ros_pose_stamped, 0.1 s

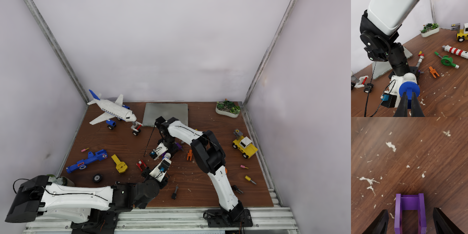R 318 -12 30, -11 14 -98, 76 65 1, 61. L 179 -9 214, 88 -41 -24, -47 -81 -34, 6. Camera -120 -53 896, 63 -1 -78, -1 -100 1
right_pose: {position: {x: 0.3178, y: -0.0122, z: 0.0304}, orientation: {x: -0.414, y: -0.906, z: -0.041, w: 0.081}}
right_gripper: {position: 0.0614}
left_pose: {position: {x: 0.1794, y: -0.0086, z: 0.2139}, orientation: {x: 0.726, y: -0.303, z: 0.617, w: 0.026}}
left_gripper: {position: 0.0065}

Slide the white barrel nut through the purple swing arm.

right_pose: {position: {x: 0.3194, y: -0.0152, z: 0.0262}, orientation: {x: -0.418, y: -0.905, z: -0.036, w: 0.074}}
right_gripper: {position: 0.0223}
left_pose: {position: {x: 0.1795, y: -0.0086, z: 0.2142}, orientation: {x: 0.726, y: -0.303, z: 0.617, w: 0.026}}
left_gripper: {position: 0.0000}
